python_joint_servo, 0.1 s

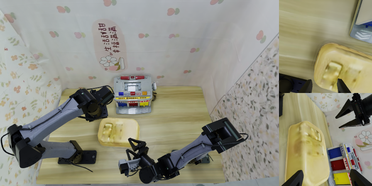R joints 112 79 28 22 65 -35, 24 20 142, 69 69 -22, 47 -19 86, 74. L joints -46 72 67 -79 -11 -60, 176 182 165, 22 8 -97, 26 -97 -1, 41. Camera -163 -25 898, 55 -1 -84, -1 -100 0
right.servo_j([1.962, 1.373, 0.480, 0.386, 1.126, -0.607])
right.gripper.move(0.074)
left.servo_j([-0.807, 1.253, 1.175, -1.377, -0.198, -1.053])
left.gripper.move(0.041)

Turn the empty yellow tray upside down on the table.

finish()
